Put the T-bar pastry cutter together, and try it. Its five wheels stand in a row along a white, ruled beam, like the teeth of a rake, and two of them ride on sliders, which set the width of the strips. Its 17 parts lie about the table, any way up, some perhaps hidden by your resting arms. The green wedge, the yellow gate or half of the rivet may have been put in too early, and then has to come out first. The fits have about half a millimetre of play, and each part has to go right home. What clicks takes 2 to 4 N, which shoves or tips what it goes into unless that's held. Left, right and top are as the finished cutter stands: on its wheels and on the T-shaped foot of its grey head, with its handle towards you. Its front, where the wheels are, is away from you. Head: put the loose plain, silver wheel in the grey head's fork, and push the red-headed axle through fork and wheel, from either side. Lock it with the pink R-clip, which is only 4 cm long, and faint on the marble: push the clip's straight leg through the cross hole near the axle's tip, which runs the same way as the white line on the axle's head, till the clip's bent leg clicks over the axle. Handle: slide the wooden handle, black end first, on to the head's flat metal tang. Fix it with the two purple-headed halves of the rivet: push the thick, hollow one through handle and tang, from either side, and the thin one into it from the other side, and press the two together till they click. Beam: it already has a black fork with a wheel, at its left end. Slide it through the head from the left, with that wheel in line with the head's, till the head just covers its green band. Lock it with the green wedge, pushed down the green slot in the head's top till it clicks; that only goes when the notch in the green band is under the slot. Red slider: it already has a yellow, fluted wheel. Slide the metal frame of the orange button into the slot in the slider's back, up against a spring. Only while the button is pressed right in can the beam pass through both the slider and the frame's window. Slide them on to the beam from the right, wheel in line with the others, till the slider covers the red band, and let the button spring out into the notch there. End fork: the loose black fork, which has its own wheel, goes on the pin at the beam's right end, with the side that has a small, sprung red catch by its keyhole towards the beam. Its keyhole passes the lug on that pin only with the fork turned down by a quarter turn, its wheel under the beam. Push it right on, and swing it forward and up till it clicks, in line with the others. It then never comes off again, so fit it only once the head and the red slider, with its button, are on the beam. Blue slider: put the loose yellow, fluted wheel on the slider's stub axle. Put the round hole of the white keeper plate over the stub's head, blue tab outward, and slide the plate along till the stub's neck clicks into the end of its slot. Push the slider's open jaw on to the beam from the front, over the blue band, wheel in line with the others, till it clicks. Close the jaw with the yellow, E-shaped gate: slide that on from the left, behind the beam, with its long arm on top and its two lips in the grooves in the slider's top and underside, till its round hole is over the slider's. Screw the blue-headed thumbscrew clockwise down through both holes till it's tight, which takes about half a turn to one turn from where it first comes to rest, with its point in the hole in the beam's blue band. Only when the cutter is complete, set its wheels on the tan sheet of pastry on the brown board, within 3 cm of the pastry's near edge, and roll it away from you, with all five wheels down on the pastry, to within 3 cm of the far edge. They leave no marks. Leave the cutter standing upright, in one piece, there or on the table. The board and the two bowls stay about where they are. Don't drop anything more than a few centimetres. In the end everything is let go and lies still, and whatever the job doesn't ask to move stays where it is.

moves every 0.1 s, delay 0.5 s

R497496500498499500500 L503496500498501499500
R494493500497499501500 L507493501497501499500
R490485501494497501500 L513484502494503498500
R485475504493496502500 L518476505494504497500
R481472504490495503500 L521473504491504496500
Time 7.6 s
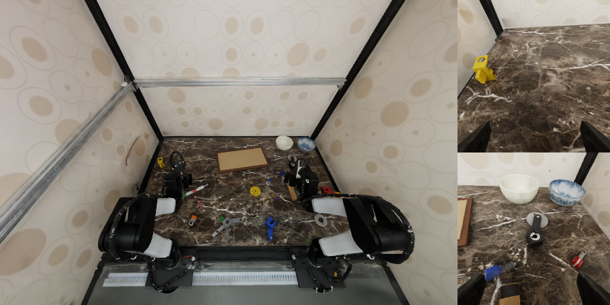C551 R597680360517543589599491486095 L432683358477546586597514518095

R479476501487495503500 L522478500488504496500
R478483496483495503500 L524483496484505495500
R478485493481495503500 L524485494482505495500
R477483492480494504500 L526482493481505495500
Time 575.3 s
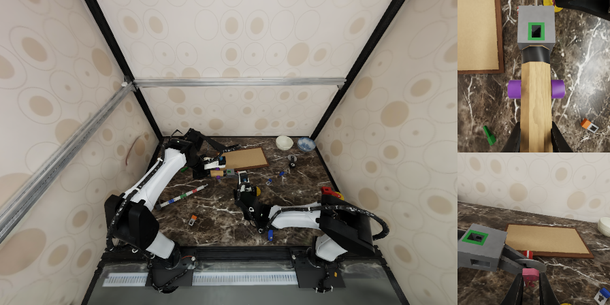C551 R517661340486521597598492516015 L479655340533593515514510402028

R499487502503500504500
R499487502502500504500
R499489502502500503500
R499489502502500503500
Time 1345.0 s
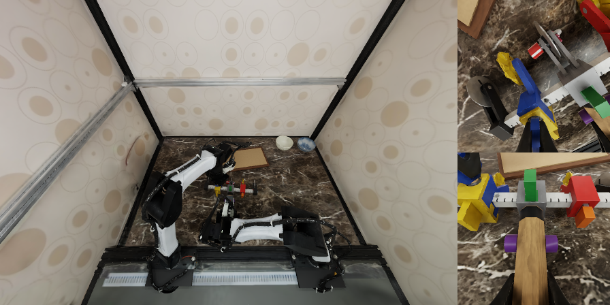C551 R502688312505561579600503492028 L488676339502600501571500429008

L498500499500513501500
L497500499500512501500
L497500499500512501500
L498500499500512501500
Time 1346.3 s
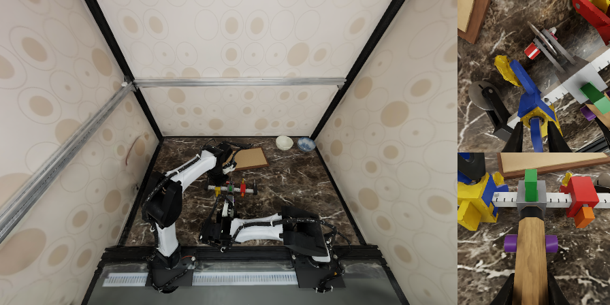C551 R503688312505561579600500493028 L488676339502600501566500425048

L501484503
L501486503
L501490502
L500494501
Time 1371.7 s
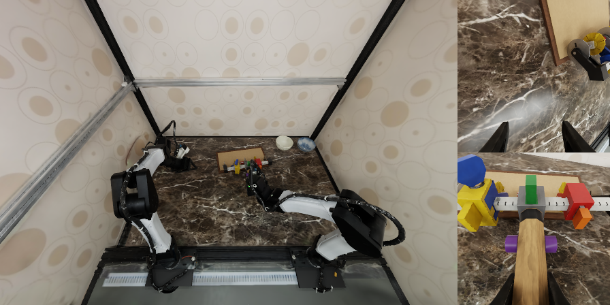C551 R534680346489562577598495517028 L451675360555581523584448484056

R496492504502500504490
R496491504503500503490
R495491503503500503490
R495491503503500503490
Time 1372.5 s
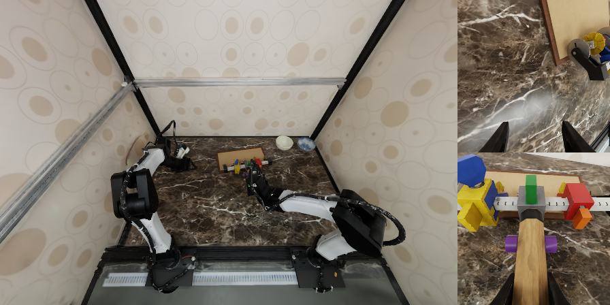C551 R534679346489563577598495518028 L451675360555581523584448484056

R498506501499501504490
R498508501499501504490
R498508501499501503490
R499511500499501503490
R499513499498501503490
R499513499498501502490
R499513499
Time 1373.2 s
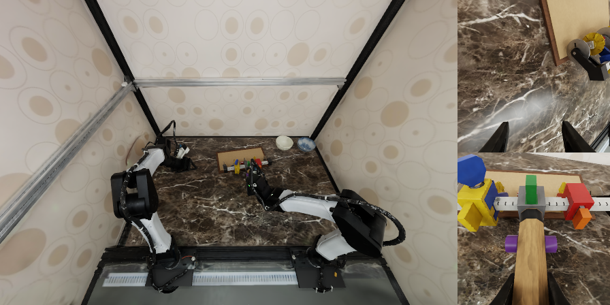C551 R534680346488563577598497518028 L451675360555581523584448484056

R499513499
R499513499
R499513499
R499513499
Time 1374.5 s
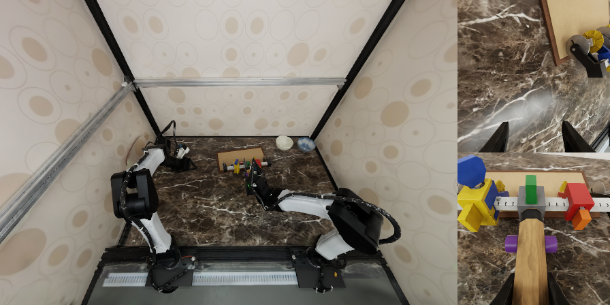C551 R533681347487563577599500516028 L451675360555581523584448484056

R503507497
R503507496
R502506496
R502506497
R503506497
R502506497
R502506496
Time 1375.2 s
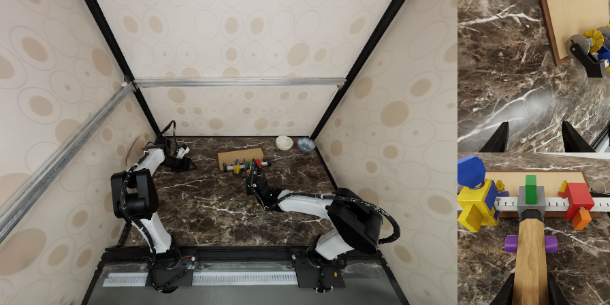C551 R533681347487563577599501516028 L451675360555581523584448484056

R502506497
R503506497
R503506496
R502506496
R502506500
R501505504
R501505507
R500504509498499498490
R500504509497498498490
R499504510497498498490
R499503510497498497490
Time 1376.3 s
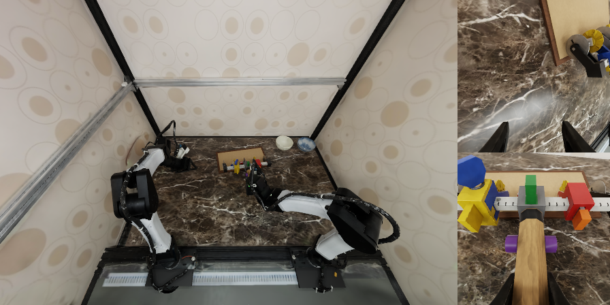C551 R533682347487562577599501516028 L451675360555581523584448484056

R499503510497499497490
R499503509497499497490
R499503509497499497490
R499503509497498497490
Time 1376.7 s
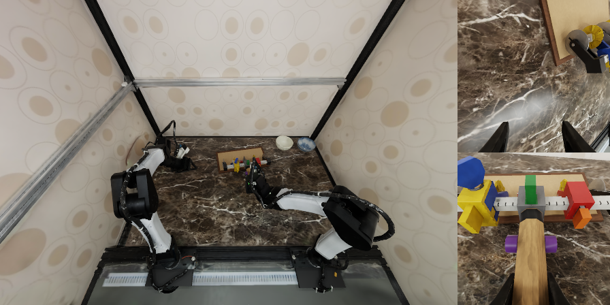C551 R532682351486562577599502516028 L451675360555581523584448484056

R499503510497498497490
R499503510497498497490
R499503510497498497490
R499503509497498497490
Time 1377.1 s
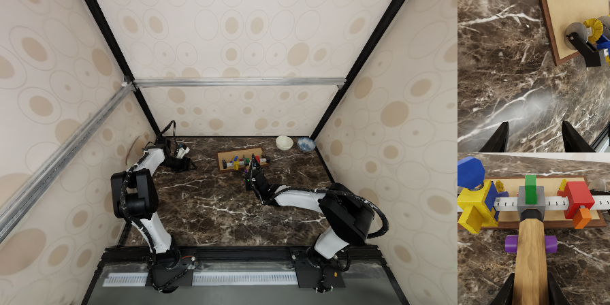C551 R532682354487562577599502515028 L451675360555581523584448484056

R499503509497498497490
R499503510497499497490
R499503510497499497490
R499503510497498497490
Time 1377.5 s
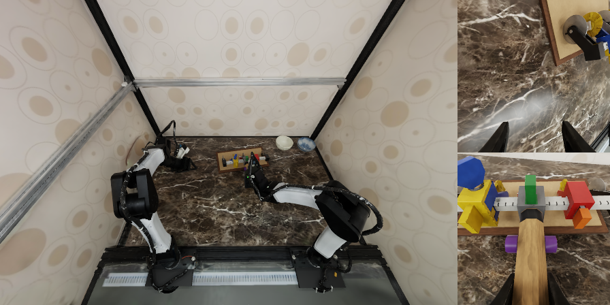C551 R531682358487562577599502515028 L451675360555581523584448484056

R499503509497498497490
R499503509497498497490
R499503510497498498490
R499503510497498498490
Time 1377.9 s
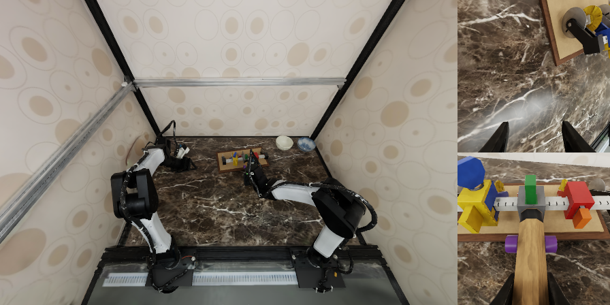C551 R530682361487562578599502515028 L451675360555581523584448484056

R499503510497498498490
R499503510497499497490
R498502510496499497490
R499502509496499497490
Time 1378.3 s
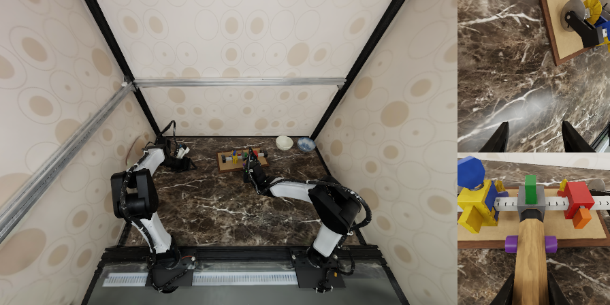C551 R530682365487562578599502515028 L451675360555581523584448484056

R499503509496498497490
R500503508497498497490
R499503508497498498490
R500503506497498498490
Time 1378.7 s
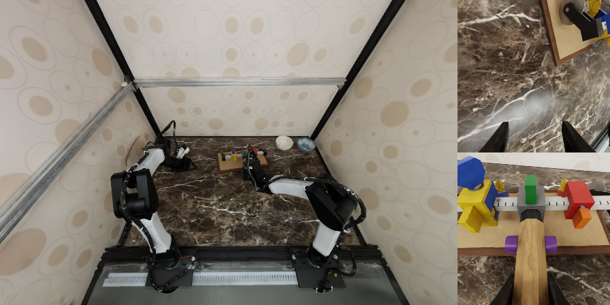C551 R529682369487561578599502515028 L451675360555581523584448484056

R499503506496498498490
R499503507496498497490
R499503506496498497490
R500503503497498497490
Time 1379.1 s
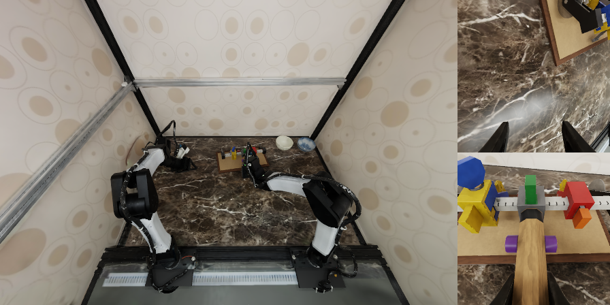C551 R529682372487562578599502515028 L451675360555581523584448484056

R500503500497498498490
R500503499497498498490
R501503499497498498490
R500503499497498498490
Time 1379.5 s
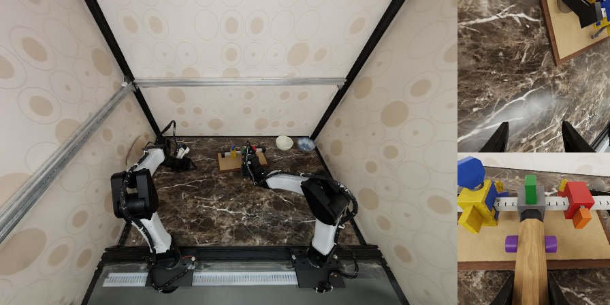C551 R528682374487562578599502515028 L451675360555581523584448484056

R500503499497498498490
R500503499497499498490
R500503499497499498490
R500503499497498498490
R500503499497498498490
R500503499497498498490
R500503499497499498490
R500503499497499498490
R500504499499499499490
R500504499501499499490
R500506499503499500490
R500507498503500500490
R500507498504500499490
R500507498503500499490
R501507498503500498490
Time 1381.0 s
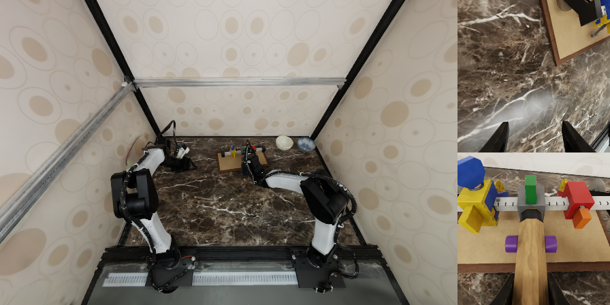C551 R528682375487561578599502515028 L451675360555581523584448484056

R501506497503500498490
R501506497503500498490
R501506497503500498490
R501504498502501497490
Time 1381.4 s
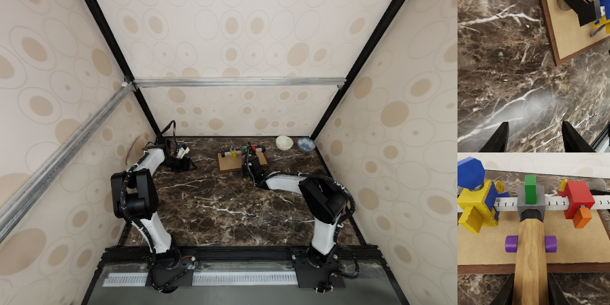C551 R529684375486558580599503516028 L451675360555581523584448484056

R500503498
R501503498
R501502498
R501502498
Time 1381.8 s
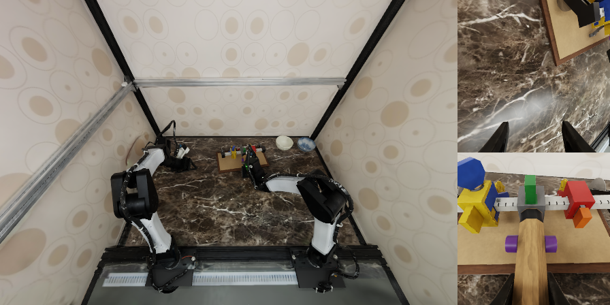C551 R529685374485556582599503516028 L451675360555581523584448484056

R501502498
R501502498
R501502498
R501502499
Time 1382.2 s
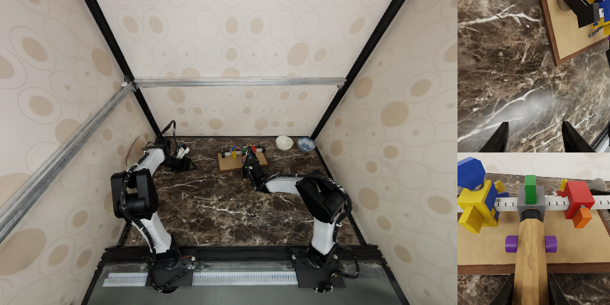C551 R529685374485555582599503516028 L451675360555581523584448484056

R501502499
R501502499
R501502499
R501502499
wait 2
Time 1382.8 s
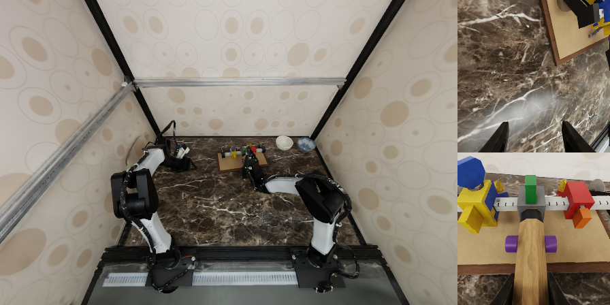C551 R529685374487555583599501515028 L451675360555581523584448484056

R500501500500500500540
R499500501500500500540
R498501500499500500533
R498508496496498499500
R497511494494497498500
R497513493493496498500
R497514492493496498500
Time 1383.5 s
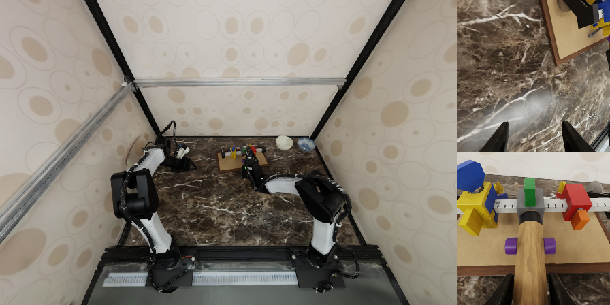C551 R529683375488551585599502513066 L451675360555581523584448484056

R497514492493496497500
R497514492493496497500
R497515492493496497500
R497515492492496498500
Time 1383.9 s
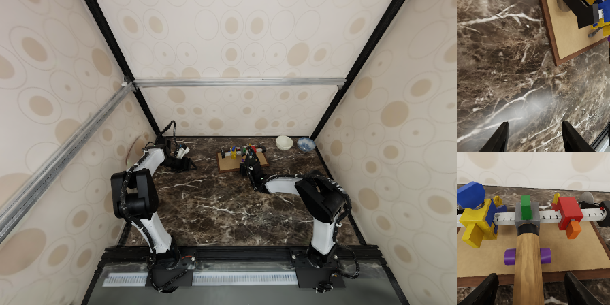C551 R529681376489549586599502512068 L451675360555581523584448484056

R496515492492495498500
R496515491492495497500
R496515491492495497500
R497515491492496497500
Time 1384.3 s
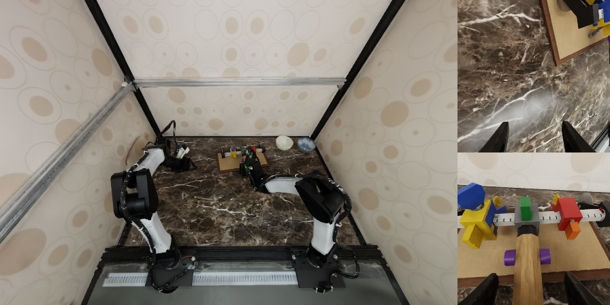C551 R529681376489549587599502511068 L451675360555581523584448484056

R497515491492496497500
R497515491492496498500
R497513487492495498500
R498510483492495497500
R498507479492495497500
R499505475492495497500
R501501475492496497500
R502501476491496497500
R503501477491497497500
R504503477490497496500
R504504476490496496500
R504505476489496496500
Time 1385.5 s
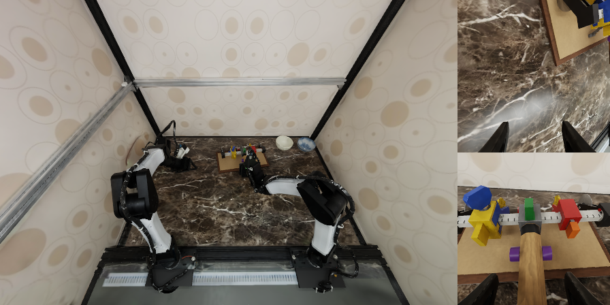C551 R528678374488547587599502512068 L451675360555581523584448484056

R504505475489496496500
R503505475489496495500
R504505475489496495500
R504505476489497495500
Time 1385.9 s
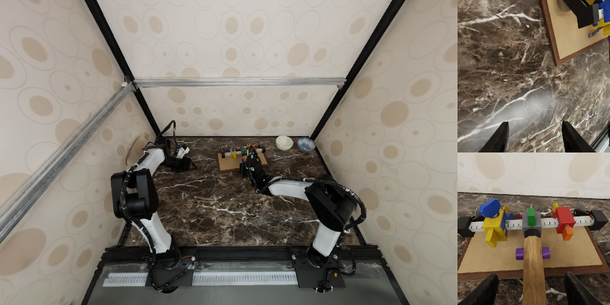C551 R529672371488546588599503512068 L451675360555581523584448484056

R504510479490497495500
R503514482490497495500
R503517485490496496500
R503518486490496496500
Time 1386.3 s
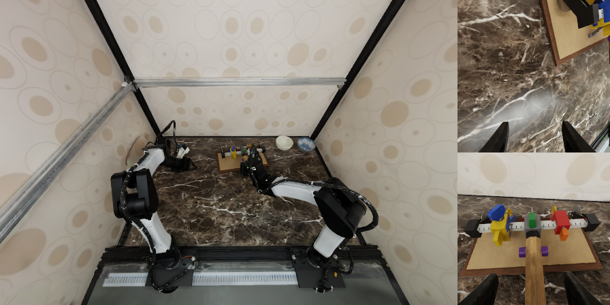C551 R529667368487546588599503513068 L451675360555581523584448484056

R503517486490496496500
R503517486490496496500
R503517486490496496500
R502516486491496497500
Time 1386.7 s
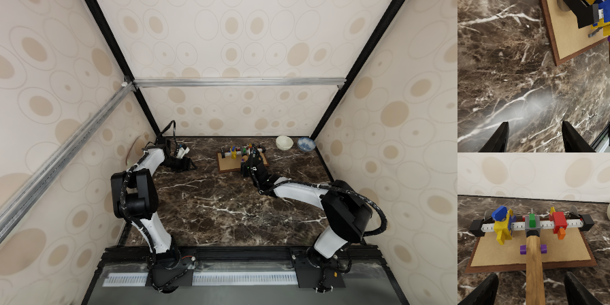C551 R529665367488547588599503512068 L451675360555581523584448484056

R502516486491496497500
R502515487491496497500
R501516488491496497500
R501516488491496497500
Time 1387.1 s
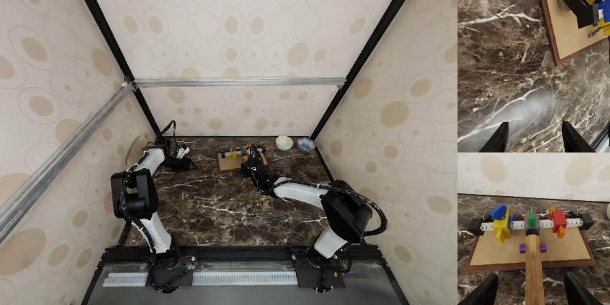C551 R529666367488547587599502512068 L451675360555581523584448484056

R500515489492496497500
R500515489492496497500
R500514489492496497500
R500514489492496497500
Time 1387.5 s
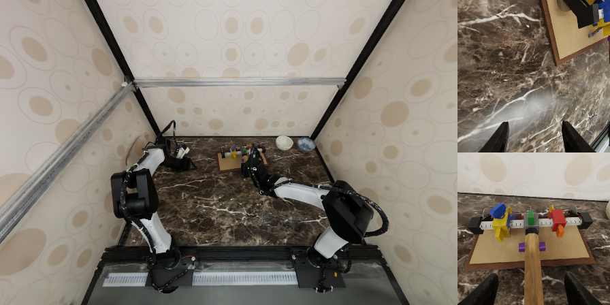C551 R530666366488548587599502512068 L451675360555581523584448484056

R500514489492496497500
R500514489492496497500
R500514489492496497500
R500513490493497498500
R501511492495498498500
R501508495496499498500
R501506496497499498500
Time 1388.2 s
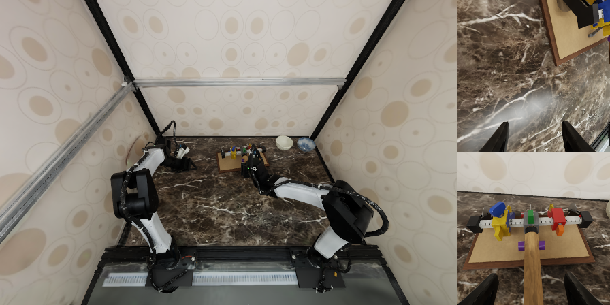C551 R530667366488549586599502513068 L451675360555581523584448484056

R501505497
R501504497
R500503498
R501503498
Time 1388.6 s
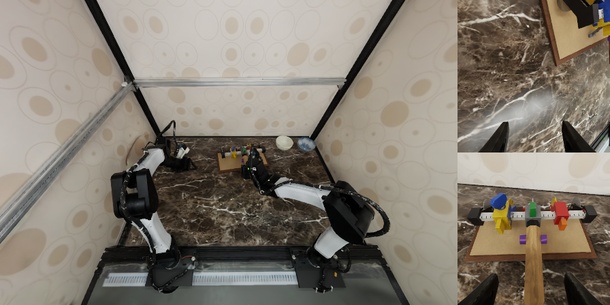C551 R530668364487553584599501515068 L451675360555581523584448484056

R501503498
R501503498
R501503498
R501503498
R501502498
R500502498
R500501499
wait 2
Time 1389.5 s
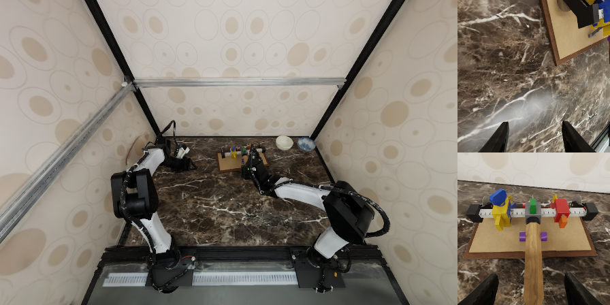C551 R530669364487554583599501515068 L451675360555581523584448484056

hold
hold
hold
hold
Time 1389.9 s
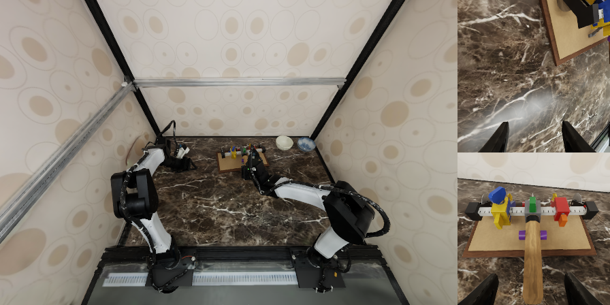C551 R530670363487555583599500515068 L451675360555581523584448484056

hold
hold
hold
hold
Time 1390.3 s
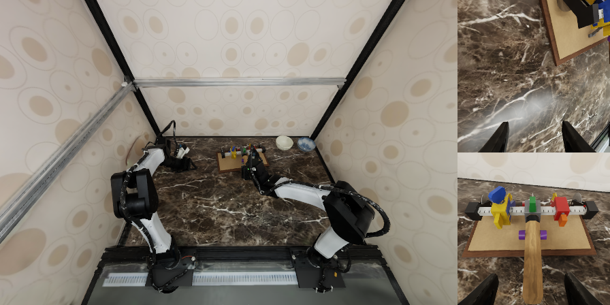C551 R530670363487555583599500515068 L451675360555581523584448484056

hold
hold
hold
hold
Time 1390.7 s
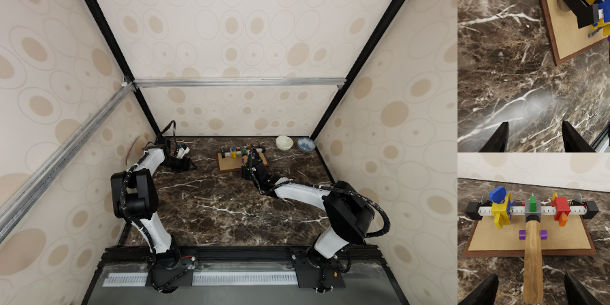C551 R530670363487555583599500515068 L451675360555581523584448484056

done
